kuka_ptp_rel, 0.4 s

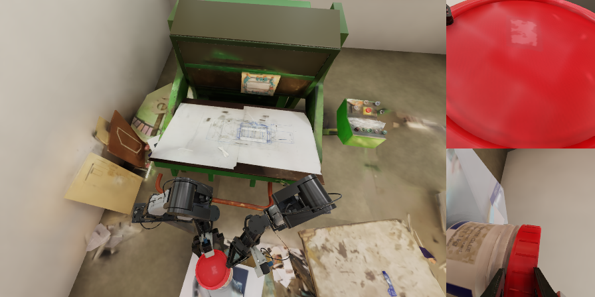R joints 110 112 17 81 -27 -81, -200 16 227, -72 66 -22, 2 34 94, 29. L joints -98 125 10 75 58 35, -176 82 154, -90 -28 -33, -30 95 0, 83. Camera -149 30 1021, 46 -1 -89, -4 -100 -1

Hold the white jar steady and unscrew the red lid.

R: PTP_REL {A1 -1.12, A2 0.46, A3 0.57, A4 -0.06, A5 -2.35, A6 -0.45}
R: GRIP(23.9)
L: PTP_REL {A1 -0.03, A2 -0.72, A3 -0.07, A4 -1.01, A5 -0.17, A6 0.55}
L: GRIP(80.9)
